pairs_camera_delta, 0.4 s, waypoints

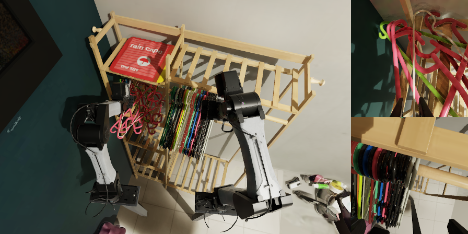R 159 -16 711, 1 5 100, 100 7 -2, 95. L -276 -106 1065, -9 -26 96, 97 20 14, 20. Camera 921, 1 -51 -86

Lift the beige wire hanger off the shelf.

L: position x=+1 y=-2 z=+12 rotation rx=+1.5 ry=-0.2 rz=+0.7 grip=-1
